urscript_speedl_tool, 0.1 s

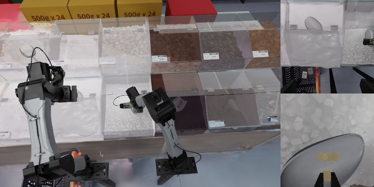R -24 999 549, -2 92 39, -6 -39 92, 12. L -339 618 397, -5 87 48, 100 1 8, 92. Camera 1064, 0 84 55, 100 1 0

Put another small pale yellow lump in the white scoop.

speedl(in_tool([0.000, 0.000, 0.000, 0.00, 0.00, 0.00]), a=5) # right
rq_move(255) # right
speedl(in_tool([0.000, 0.000, 0.000, 0.00, 0.00, 0.00]), a=5) # left
rq_move(0) # left
